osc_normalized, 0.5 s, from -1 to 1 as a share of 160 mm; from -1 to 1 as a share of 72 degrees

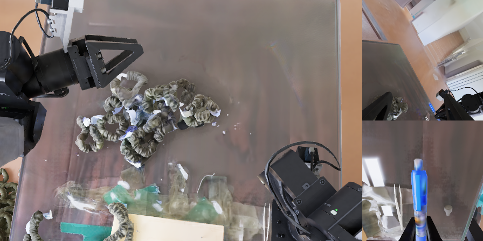R 199 -142 44, 5 4 -100, -5 -100 -4, 15. L 451 115 174, 34 -94 -4, -52 -22 82, 73. Camera 142 10 840, 28 4 -96, 2 -100 -4

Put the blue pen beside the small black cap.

[-0.007, -0.002, -0.100, -0.001, -0.002, 0.002, 0.78, 0.000, 0.000, 0.000, 0.000, 0.000, 0.000, -0.59]
